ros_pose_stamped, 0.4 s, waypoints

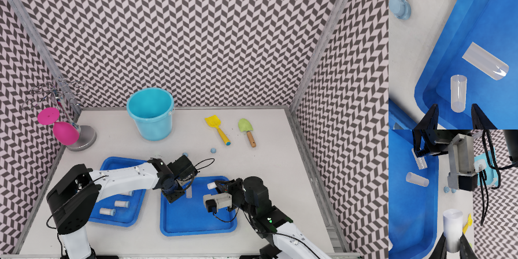R 238 -137 132, 66 62 -43, 52 4 85, 16. L 256 31 45, 26 -2 -96, -80 -56 -21, 41. Camera -124 -63 881, 64 1 -77, 0 -100 -1
right_pose: {position: {x: 0.2381, y: -0.1375, z: 0.1316}, orientation: {x: 0.461, y: 0.709, z: 0.518, w: 0.130}}
right_gripper: {position: 0.0157}
left_pose: {position: {x: 0.2563, y: 0.0315, z: 0.0449}, orientation: {x: -0.875, y: 0.465, z: -0.122, w: 0.052}}
left_gripper: {position: 0.0415}

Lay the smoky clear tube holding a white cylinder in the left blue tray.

right_pose: {position: {x: 0.2381, y: -0.1374, z: 0.1316}, orientation: {x: 0.462, y: 0.708, z: 0.518, w: 0.129}}
right_gripper: {position: 0.0135}
left_pose: {position: {x: 0.2536, y: 0.0355, z: 0.0202}, orientation: {x: -0.874, y: 0.470, z: -0.113, w: 0.055}}
left_gripper: {position: 0.0421}
